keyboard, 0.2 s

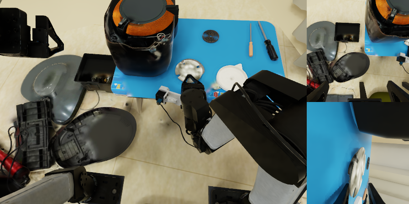R 93 533 303, 2 33 94, 3 -94 33, 32. L -249 251 235, 5 88 47, 100 0 -10, 95. Camera 560, -6 92 39, 100 6 0

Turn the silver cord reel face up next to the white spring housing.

R> w5
